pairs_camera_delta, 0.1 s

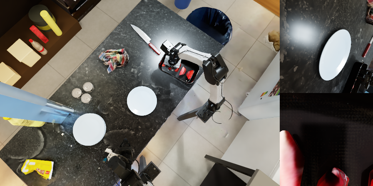R 210 -182 1191, 0 23 97, 96 28 -7, 35. L -77 267 944, -6 -60 80, -7 -80 -60, 19. Camera 1143, 0 -23 -97

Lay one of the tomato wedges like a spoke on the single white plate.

R: position x=+0 y=+0 z=+0 rotation rx=+0.1 ry=+0.1 rz=+0.0 grip=-5 | L: position x=+0 y=+0 z=+0 rotation rx=+0.0 ry=+0.0 rz=+0.0 grip=+1
